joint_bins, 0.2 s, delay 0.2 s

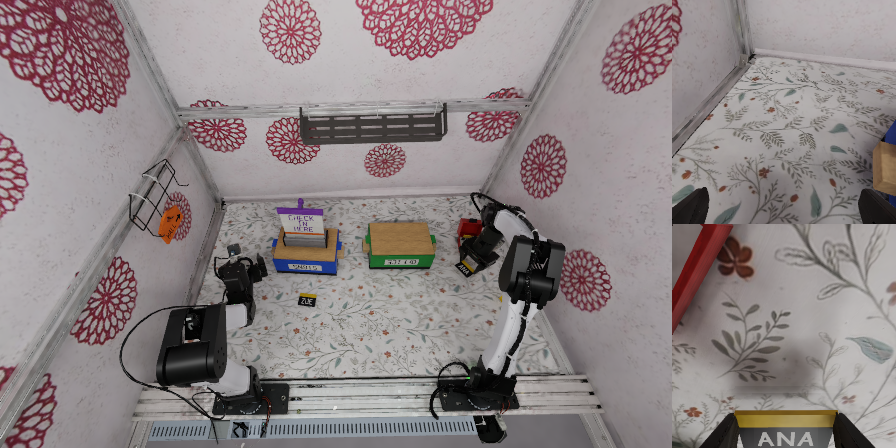R joints -16 126 100 -72 -6 45, 381 -395 39, -8 12 -99, -87 -49 1, 57. L joints 7 89 23 45 -9 -3, 387 375 99, 91 25 -34, 27 -96 -1, 92. Camera -115 52 888, 64 1 -77, -2 -100 -3

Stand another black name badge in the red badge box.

131 104 101 164 136 119 142 128 128 128 128 128 128 255
